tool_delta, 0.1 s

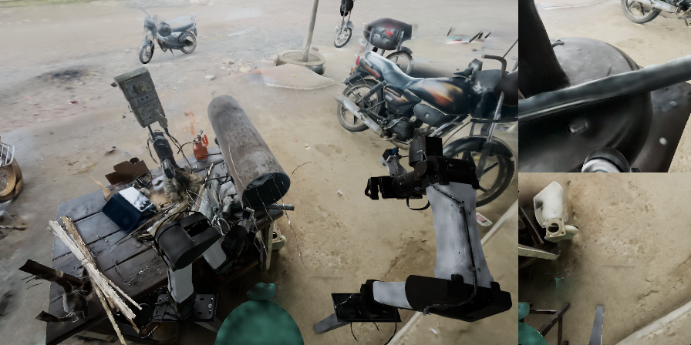R 389 548 395, -3 90 44, 100 2 3, 95. L -47 803 436, 34 34 88, 92 7 -39, 29. Camera 850, -1 75 66, 100 2 0

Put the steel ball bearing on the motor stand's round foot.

R500500500 L546503532515518488493
